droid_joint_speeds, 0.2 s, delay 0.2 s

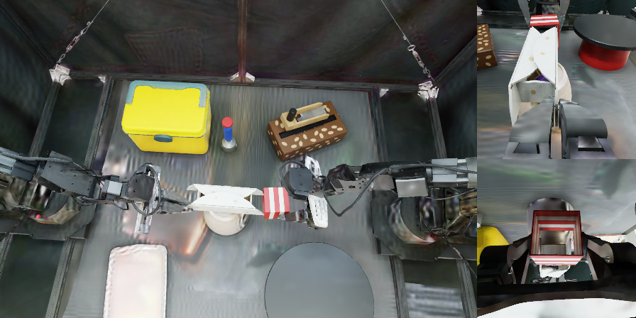R joints -6 -20 52 35 17 -41, 3 -112 136, -10 69 -71, -99 -9 5, 59. L joints -4 -15 67 -6 -28 3, -20 103 136, -3 -91 -40, -100 2 4, 3. Camera -189 -24 871, 37 2 -93, 6 -100 0

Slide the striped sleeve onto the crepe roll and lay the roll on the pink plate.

[0.11, 0.09, -0.15, -0.84, 0.03, 0.99, 0.28, 0.00, 0.00, 0.00, 0.00, 0.00, 0.00, 1.00]
